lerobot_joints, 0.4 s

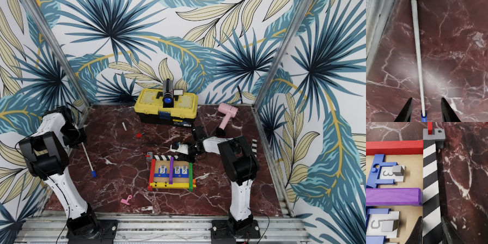R joints 21 115 63 -17 -41 -60, 333 -54 25, 0 71 -70, 100 -1 -1, 22. L joints 23 121 99 -68 3 -10, 375 456 75, 0 -3 -100, 53 -85 3, 36. Camera -109 -63 898, 62 -1 -79, 0 -100 2
{"right_j1.pos": 21.4, "right_j2.pos": 114.5, "right_j3.pos": 63.3, "right_j4.pos": -17.3, "right_j5.pos": -40.7, "right_j6.pos": -60.0, "right_grip.pos": 24, "left_j1.pos": 23.1, "left_j2.pos": 120.8, "left_j3.pos": 99.1, "left_j4.pos": -68.1, "left_j5.pos": 2.5, "left_j6.pos": -9.8, "left_grip.pos": 40}

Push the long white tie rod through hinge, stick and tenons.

{"right_j1.pos": 21.8, "right_j2.pos": 114.7, "right_j3.pos": 63.3, "right_j4.pos": -17.0, "right_j5.pos": -40.6, "right_j6.pos": -60.2, "right_grip.pos": 10, "left_j1.pos": 23.7, "left_j2.pos": 123.1, "left_j3.pos": 96.6, "left_j4.pos": -64.3, "left_j5.pos": 1.1, "left_j6.pos": -11.0, "left_grip.pos": 40}
